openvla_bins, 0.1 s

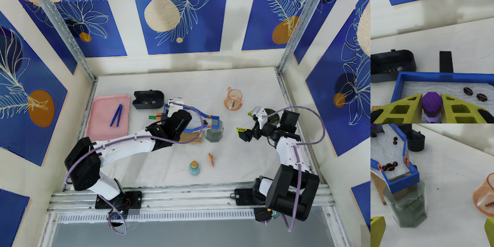R 260 -8 893, -71 -32 63, 64 -68 36, 93. L -47 -57 895, 0 -57 82, 99 10 7, 15. Camera 935, -5 -52 -86

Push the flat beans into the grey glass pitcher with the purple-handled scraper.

128 128 128 128 128 128 255 130 126 130 128 128 128 0
